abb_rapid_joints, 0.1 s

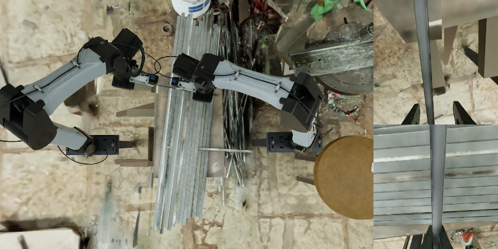R joints 62 121 98 -68 0 -16, 189 -45 569, -2 -1 -100, 98 -21 -1, 8. L joints -36 97 69 -62 0 65, 238 225 586, 0 1 -100, -98 20 0, 41. Camera -2 2 1363, 9 2 -100, -2 -100 -2
T_ROB_R: MoveAbsJ [61.7,121.2,98.0,-67.6,-0.5,-16.2], vmax, fine, tool0;
T_ROB_R: g_MoveTo 7.9;
T_ROB_L: MoveAbsJ [-36.2,97.0,69.0,-62.2,-0.1,65.1], vmax, fine, tool0;
T_ROB_L: g_MoveTo 40.7;

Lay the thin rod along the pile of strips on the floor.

T_ROB_R: MoveAbsJ [59.4,111.3,85.0,-64.2,-0.3,-15.2], vmax, fine, tool0;
T_ROB_R: g_MoveTo 0.0;
T_ROB_L: MoveAbsJ [-37.6,89.4,70.8,-64.2,-0.6,63.4], vmax, fine, tool0;
T_ROB_L: g_MoveTo 56.8;
